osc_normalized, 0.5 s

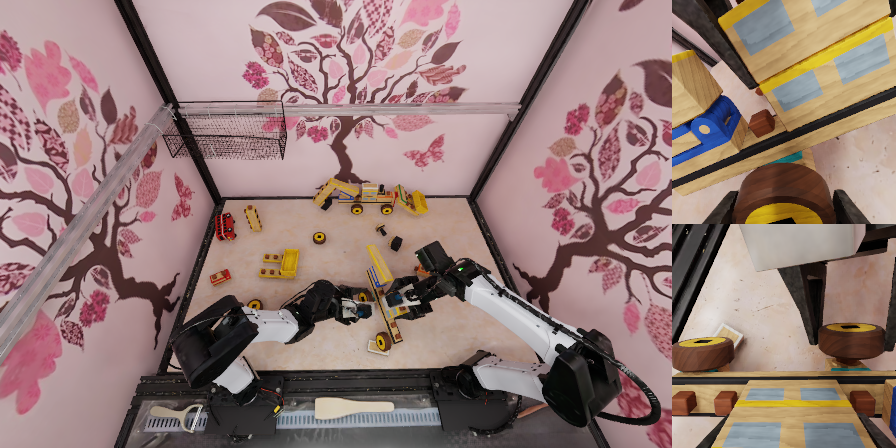R 184 -110 143, -1 62 -78, 94 28 21, 63. L 221 -29 106, 37 -85 -38, -78 -6 -62, 51. Camera -123 63 887, 63 -1 -77, -2 -100 0

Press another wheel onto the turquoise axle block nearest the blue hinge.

[0.002, -0.005, -0.004, -0.007, 0.010, -0.016, -0.07, 0.000, 0.000, 0.000, 0.000, 0.000, 0.000, 0.19]
